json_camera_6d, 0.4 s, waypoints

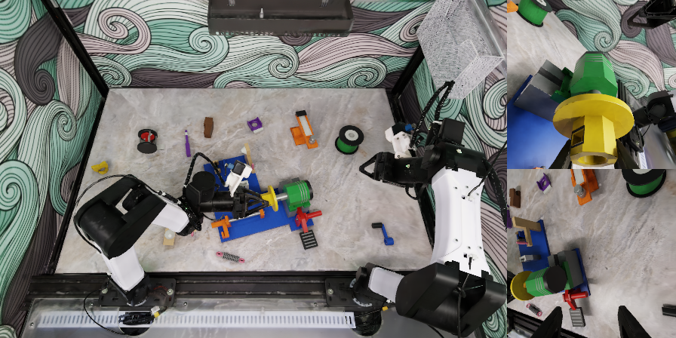R 301 4 762, -42 2 91, 89 22 40, 49. L 26 90 838, 98 1 22, 21 27 -94, 36. Camera 890, 1 -48 -88
{"right": {"position": [0.301, 0.004, 0.762], "rotation": [0.194, -0.975, 0.107, 0.888, 0.221, 0.404], "gripper": 0.049}, "left": {"position": [0.026, 0.090, 0.838], "rotation": [0.066, -0.963, -0.262, 0.210, 0.270, -0.940], "gripper": 0.036}}

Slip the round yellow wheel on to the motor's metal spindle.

{"right": {"position": [0.301, 0.004, 0.762], "rotation": [0.194, -0.975, 0.109, 0.887, 0.221, 0.405], "gripper": 0.049}, "left": {"position": [0.035, 0.087, 0.838], "rotation": [0.065, -0.964, -0.256, 0.207, 0.264, -0.942], "gripper": 0.000}}
